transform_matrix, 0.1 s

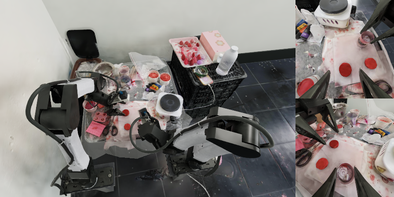R 214 -28 46, 80 30 -52, 35 -94 1, 37. L 301 60 50, -14 -69 -71, -98 17 2, 63. Camera -123 -2 775, 54 -8 -84, -15 -99 0
right matrix: 0.482 0.353 0.802 0.214 0.189 -0.936 0.298 -0.028 0.855 0.008 -0.518 0.046; gripper: 0.037
left matrix: -0.108 -0.985 -0.136 0.301 -0.704 0.172 -0.689 0.060 0.702 0.021 -0.712 0.050; gripper: 0.063

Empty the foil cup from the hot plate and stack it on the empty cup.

right matrix: 0.483 0.350 0.802 0.214 0.188 -0.937 0.296 -0.029 0.855 0.008 -0.518 0.046; gripper: 0.031
left matrix: -0.108 -0.985 -0.136 0.301 -0.704 0.173 -0.689 0.060 0.702 0.021 -0.712 0.050; gripper: 0.062
